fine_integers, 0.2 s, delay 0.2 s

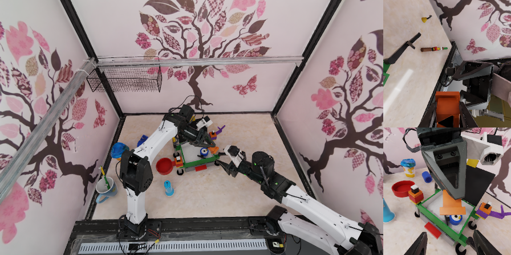R 242 -85 242, 65 70 -28, 76 -63 16, 61. L 294 -36 258, -29 -85 -44, -44 -29 85, 26. Camera -125 60 888, 64 -1 -77, -3 -100 -1
24187,-8484,24210,-19717,-10732,-15965,6054,29374,-3561,25824,19227,-6502,-8,2566

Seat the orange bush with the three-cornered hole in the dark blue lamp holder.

25825,-7062,25221,-19431,-10598,-16479,6191,29393,-3572,25825,19225,-6510,-4,0
